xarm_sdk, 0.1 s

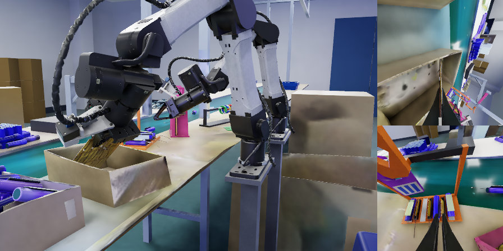R 377 42 86, 84 24 -49, 20 -97 -14, 8. L 260 510 107, 69 -19 -70, 69 -14 71, 1. Camera -165 1025 258, 39 -90 -18, -92 -39 0
right.set_servo_cartesian([376.5, 41.9, 85.8, -164.3, -59.3, -2.2])
right.set_gripper_position(76)
left.set_servo_cartesian([260.2, 509.7, 107.3, 134.4, 2.2, 76.6])
left.set_gripper_position(9)

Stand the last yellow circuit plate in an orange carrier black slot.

right.set_servo_cartesian([376.6, 41.9, 85.8, -164.3, -59.3, -2.2])
right.set_gripper_position(84)
left.set_servo_cartesian([257.1, 503.7, 100.2, 134.8, 4.2, 76.3])
left.set_gripper_position(0)
